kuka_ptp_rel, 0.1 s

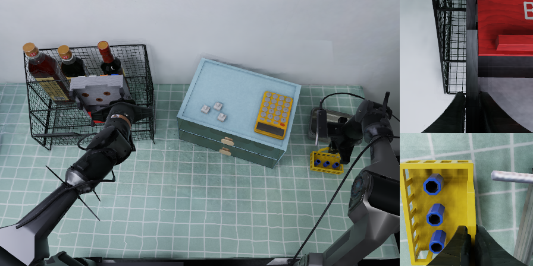R joints -22 110 -80 2 64 -103, 350 -420 85, -1 1 -100, 99 -16 -1, 5. L joints -30 84 -65 47 38 116, 404 182 266, 82 7 -57, -9 100 0, 8. Camera -1 1 937, 43 -1 -90, 0 -100 1

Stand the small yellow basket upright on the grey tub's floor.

R: PTP_REL {A1 -0.36, A2 -2.98, A3 0.88, A4 0.13, A5 -0.35, A6 -0.46}
R: GRIP(0.0)
L: PTP_REL {A1 -0.02, A2 -0.04, A3 -0.03, A4 -0.05, A5 0.06, A6 0.04}
L: GRIP(0.0)
